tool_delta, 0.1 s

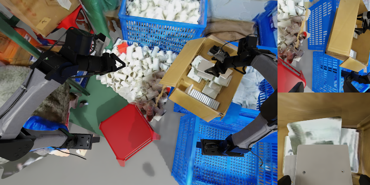R 396 710 393, -46 83 33, 55 -2 83, 91. L -95 508 279, 68 68 28, 73 -67 -15, 55. Camera 803, -2 95 31, 100 2 0

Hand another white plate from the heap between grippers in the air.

R485502511503498504501 L500500500500500500499
